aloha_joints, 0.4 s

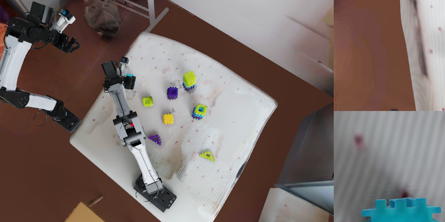R joints 58 138 116 -40 19 32, 348 149 63, 51 21 -84, 37 -93 -1, 80. L joints 12 76 97 -83 6 11, 274 352 315, 48 0 -87, 0 -100 0, 94. Camera 30 -353 1234, 25 18 -95, 60 -80 0
[0.215, 1.322, 1.689, -1.446, 0.111, 0.190, 1.00, 1.019, 2.401, 2.018, -0.704, 0.333, 0.557, 0.85]

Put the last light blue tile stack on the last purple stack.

[0.215, 1.322, 1.689, -1.446, 0.111, 0.190, 1.00, 1.014, 2.430, 1.947, -0.603, 0.349, 0.551, 0.43]
